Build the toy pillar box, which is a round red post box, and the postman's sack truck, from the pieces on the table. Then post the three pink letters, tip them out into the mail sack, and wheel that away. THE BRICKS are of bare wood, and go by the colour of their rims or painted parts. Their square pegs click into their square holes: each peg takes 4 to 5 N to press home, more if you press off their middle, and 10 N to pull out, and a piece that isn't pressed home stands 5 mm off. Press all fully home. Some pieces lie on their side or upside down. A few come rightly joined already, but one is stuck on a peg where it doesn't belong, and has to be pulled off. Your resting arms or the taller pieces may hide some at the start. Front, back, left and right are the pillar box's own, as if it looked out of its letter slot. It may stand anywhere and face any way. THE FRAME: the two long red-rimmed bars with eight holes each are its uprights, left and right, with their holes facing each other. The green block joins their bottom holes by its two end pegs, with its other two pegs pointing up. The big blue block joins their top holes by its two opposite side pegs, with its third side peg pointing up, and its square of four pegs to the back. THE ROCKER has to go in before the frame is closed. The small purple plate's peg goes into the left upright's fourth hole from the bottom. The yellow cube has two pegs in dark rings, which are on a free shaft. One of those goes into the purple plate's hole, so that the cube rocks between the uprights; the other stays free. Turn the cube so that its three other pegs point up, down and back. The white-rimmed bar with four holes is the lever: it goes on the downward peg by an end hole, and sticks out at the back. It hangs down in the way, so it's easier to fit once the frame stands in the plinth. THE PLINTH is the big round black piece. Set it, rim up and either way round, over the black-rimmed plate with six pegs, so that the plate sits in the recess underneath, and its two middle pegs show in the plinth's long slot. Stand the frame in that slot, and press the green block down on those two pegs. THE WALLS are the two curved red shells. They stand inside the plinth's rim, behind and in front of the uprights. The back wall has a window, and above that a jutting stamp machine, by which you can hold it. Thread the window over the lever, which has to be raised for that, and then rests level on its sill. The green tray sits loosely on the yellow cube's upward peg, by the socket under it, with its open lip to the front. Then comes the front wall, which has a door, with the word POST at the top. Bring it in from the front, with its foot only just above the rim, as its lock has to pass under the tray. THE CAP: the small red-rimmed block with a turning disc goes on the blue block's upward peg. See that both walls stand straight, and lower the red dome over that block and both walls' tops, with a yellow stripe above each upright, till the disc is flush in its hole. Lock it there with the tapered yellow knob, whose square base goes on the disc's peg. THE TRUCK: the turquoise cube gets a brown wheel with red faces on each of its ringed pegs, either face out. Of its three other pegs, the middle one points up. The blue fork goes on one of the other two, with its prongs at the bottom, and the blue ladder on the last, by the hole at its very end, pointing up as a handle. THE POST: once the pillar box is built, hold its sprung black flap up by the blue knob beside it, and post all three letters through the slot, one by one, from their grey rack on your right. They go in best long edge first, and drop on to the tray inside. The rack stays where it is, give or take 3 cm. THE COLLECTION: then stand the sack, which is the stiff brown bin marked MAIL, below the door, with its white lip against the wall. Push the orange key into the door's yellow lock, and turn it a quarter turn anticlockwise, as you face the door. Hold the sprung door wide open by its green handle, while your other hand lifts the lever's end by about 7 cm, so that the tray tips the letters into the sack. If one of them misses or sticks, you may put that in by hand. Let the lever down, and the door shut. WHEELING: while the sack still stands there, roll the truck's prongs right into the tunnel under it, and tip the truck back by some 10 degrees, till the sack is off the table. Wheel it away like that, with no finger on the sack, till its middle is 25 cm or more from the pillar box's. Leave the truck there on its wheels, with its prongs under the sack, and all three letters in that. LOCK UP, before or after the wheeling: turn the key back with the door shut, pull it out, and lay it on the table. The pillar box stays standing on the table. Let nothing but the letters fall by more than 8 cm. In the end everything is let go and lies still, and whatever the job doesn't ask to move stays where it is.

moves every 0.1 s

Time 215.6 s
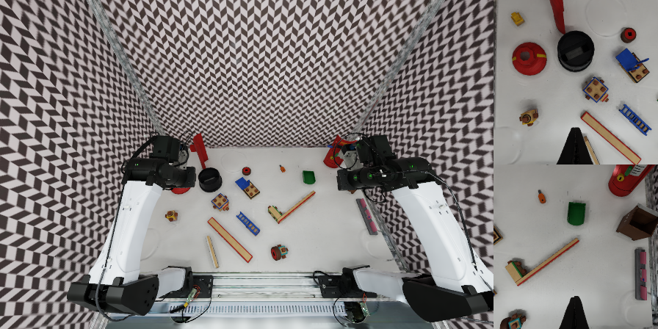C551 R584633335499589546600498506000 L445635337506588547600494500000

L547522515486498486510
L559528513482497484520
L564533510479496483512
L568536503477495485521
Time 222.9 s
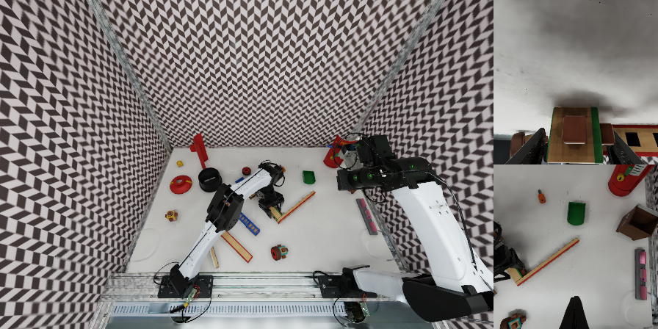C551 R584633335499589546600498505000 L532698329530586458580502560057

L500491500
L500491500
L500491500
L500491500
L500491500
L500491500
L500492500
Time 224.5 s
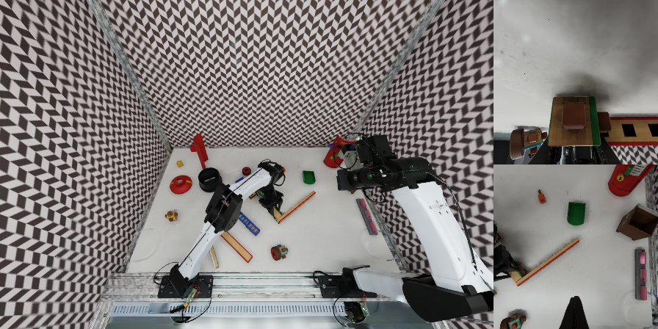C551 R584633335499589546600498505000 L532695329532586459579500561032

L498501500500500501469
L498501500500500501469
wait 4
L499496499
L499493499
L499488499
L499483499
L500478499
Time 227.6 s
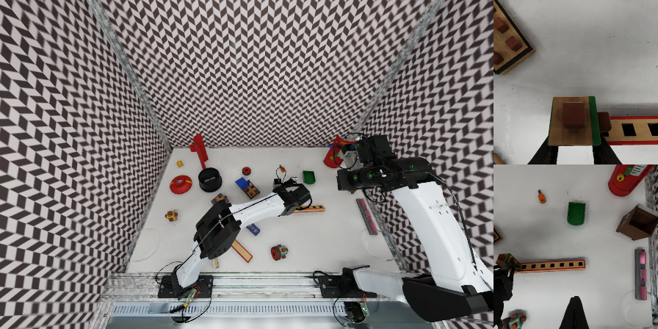C551 R584633335499589546600498505000 L532687336498589546600500505032

L510483517537503496490
L507479515534501495490
L504481511531500496490
L502481509527499496490
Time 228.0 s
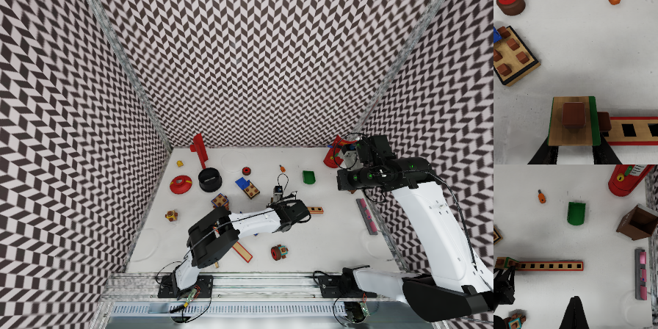C551 R584633335499589546600498505000 L530688335500572569600501500032

L500482507524499497490
L498482506522498497490
L497482505520498497490
L498486506517498497490
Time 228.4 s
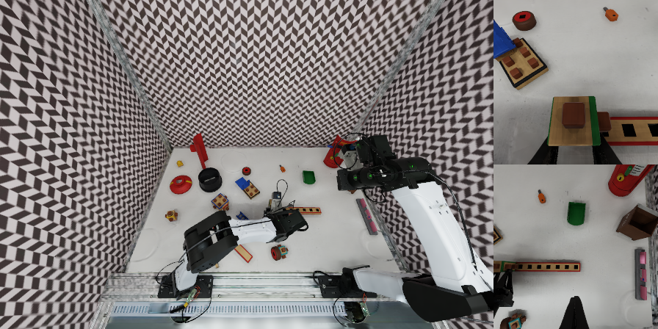C551 R584633335499589546600498505000 L528688334500561579600502499032

L500490507514498497490
L503494508511498497490
L504496508509498497490
L504498507508498497490
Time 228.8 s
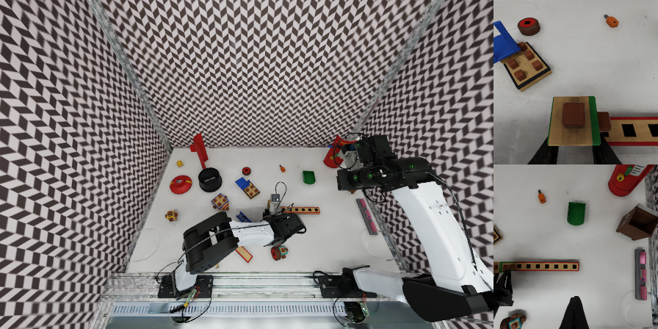C551 R584633335499589546600498505000 L527688334500557582600501499032

L505501507507498497490
L505502507506498498490
L506503507506499498490
L505505507505499499490
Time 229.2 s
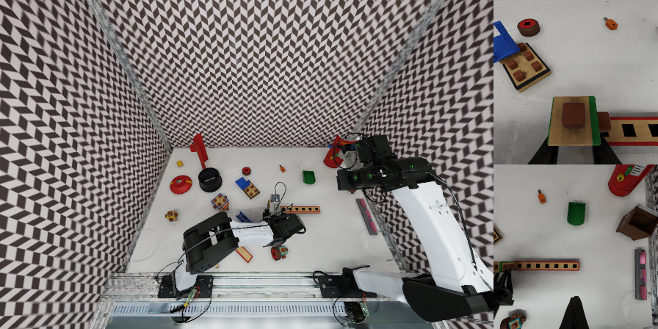C551 R584633335499589546600498505000 L527688334501556583600499500032

L504507506505499499490
L504506506505498500490
L503506506505498500490
L504504506505498500490
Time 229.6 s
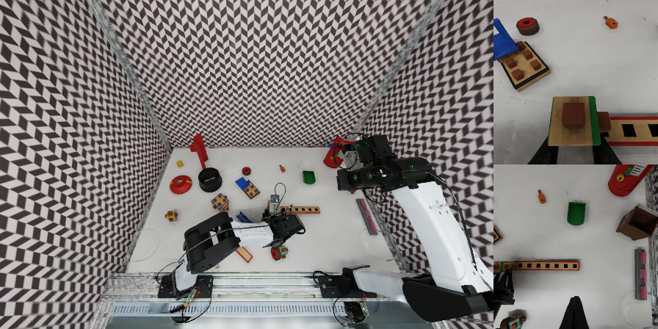C551 R584633335499589546600498505000 L527689334501555583600500499032

L504503506505498499490
L504503506505498499490
L504503506504498499490
L504503506504498499490
L504503506504498500490
L504503506504498500490
L504503506504498500490
L504503506504498500490
L504503506504498500490
L504502506504499500490
L503502505504499500490
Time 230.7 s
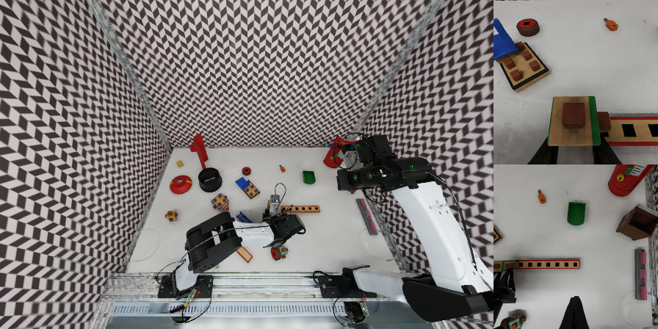C551 R584633335499589546600498505000 L527690335500554584600499501032

L502501504
L502501503
L502501502
L502500502
L502501502
L502501502
L502501502
L502501502
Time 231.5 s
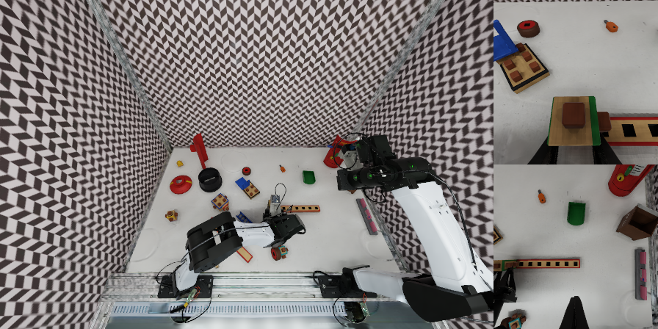C551 R584633335499589546600498505000 L527690335500553585600499501032

L502501502
L502500502
hold
hold
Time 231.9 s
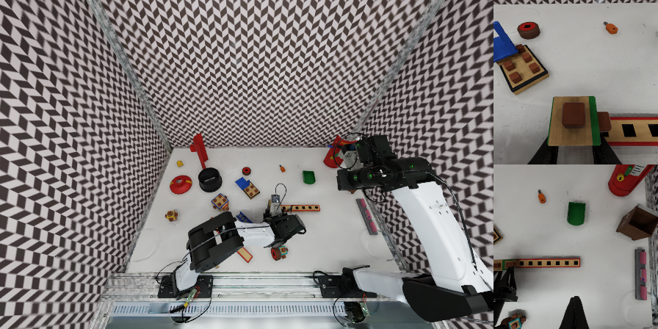C551 R584633335499589546600498505000 L528690335500552586600499501032

hold
L501500500500500500522
L500500500500500500522
L500500500500500500519
hold
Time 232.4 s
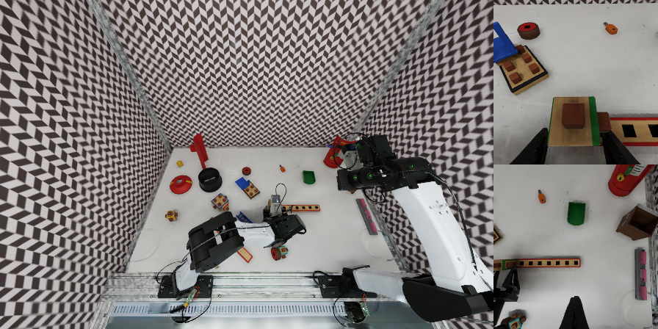C551 R584633335499589546600498505000 L528690336499551586600499501052

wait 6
L500499497
L500497495
L500494491
L499492488
L497489486
